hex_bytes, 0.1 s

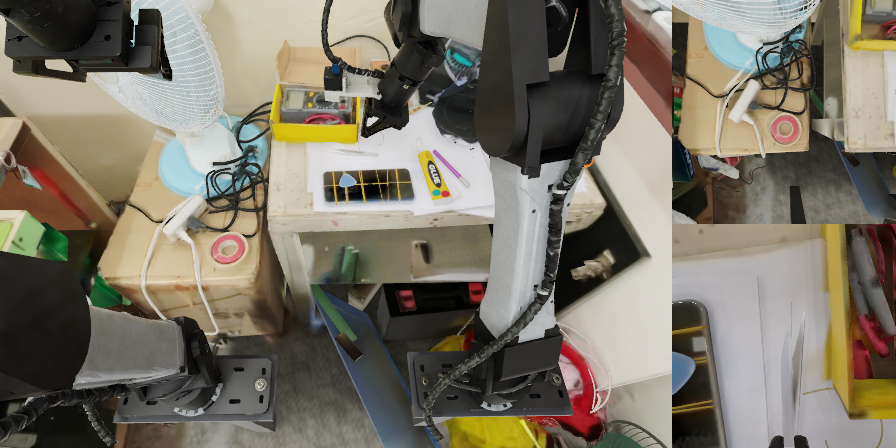R 53 483 504, -40 92 3, 7 0 100, 7. L -238 257 361, -1 89 45, 100 1 1, 93. Camera 550, 0 85 53, 100 1 0

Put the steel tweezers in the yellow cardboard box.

7F881A80F7E68057FFEB1800800800800800800000
